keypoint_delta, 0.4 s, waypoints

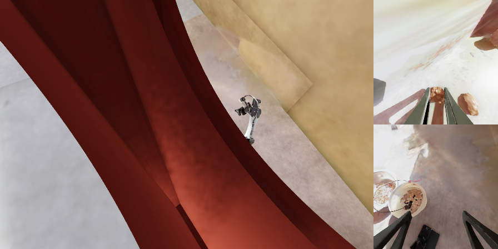R 470 1522 897, -42 69 58, 82 1 58, 93. L 24 1741 141, -79 61 7, 9 0 100, 27. Camera 1904, 0 90 43, 100 0 0

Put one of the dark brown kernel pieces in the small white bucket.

R500500500 L513423509507499515500501526
